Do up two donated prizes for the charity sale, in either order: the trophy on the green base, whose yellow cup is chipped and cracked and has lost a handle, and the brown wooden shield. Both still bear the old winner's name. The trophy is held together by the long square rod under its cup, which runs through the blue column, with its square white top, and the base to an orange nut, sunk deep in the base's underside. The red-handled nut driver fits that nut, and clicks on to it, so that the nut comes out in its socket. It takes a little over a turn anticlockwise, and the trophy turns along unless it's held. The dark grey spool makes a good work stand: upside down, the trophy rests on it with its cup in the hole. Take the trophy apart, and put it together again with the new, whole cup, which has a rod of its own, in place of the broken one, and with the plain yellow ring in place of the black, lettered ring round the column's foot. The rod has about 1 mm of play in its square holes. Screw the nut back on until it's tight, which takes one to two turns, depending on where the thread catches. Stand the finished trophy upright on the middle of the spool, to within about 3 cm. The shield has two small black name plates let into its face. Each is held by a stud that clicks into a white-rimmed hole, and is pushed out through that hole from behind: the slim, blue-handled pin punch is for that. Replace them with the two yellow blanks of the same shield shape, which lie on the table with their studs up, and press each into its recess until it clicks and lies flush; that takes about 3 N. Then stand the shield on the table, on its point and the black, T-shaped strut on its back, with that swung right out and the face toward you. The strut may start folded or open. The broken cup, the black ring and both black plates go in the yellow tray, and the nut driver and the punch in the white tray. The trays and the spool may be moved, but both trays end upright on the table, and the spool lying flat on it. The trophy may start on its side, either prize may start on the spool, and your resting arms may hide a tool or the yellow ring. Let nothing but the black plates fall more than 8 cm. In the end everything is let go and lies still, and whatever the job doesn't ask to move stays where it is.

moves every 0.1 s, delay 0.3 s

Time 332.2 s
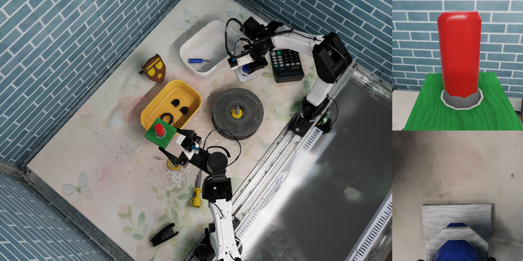C574 R552842410477597489463501593046 L477775322416501554554498584072

hold
R506491498499499498500
R513482495497499496500
R512471494499497495500
R507461496502495496500
R498463490507488495500
R493471483509483492500
R490479474510478490500
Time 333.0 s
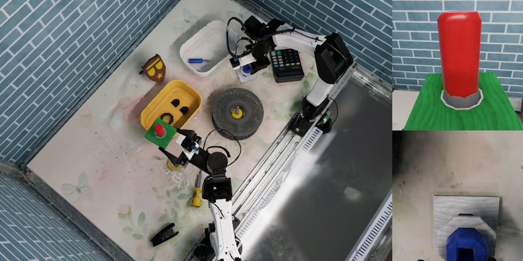C574 R555836409480597487462504592046 L477775322416501554554498584072

R490482473511478490500
R492483475511478490494
R493482476512478491494
R494482476513478492500
